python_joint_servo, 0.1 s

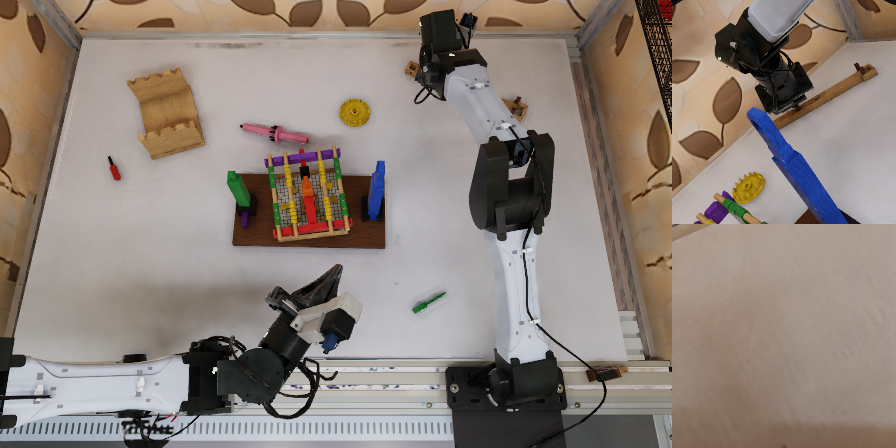R joints 11 152 131 -36 22 30, 630 -253 34, 57 -28 -77, -45 -89 0, 10. L joints -86 73 27 40 -52 25, 154 -16 228, 83 -56 -6, -51 -70 -50, 0. Camera 7 -18 856, 33 0 -94, 0 -100 0
right.servo_j([0.185, 2.648, 2.291, -0.635, 0.392, 0.531])
right.gripper.move(0.010)
left.servo_j([-1.507, 1.281, 0.471, 0.704, -0.913, 0.439])
left.gripper.move(0.000)

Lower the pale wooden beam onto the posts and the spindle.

right.servo_j([0.217, 2.531, 2.215, -0.671, 0.399, 0.535])
right.gripper.move(0.000)
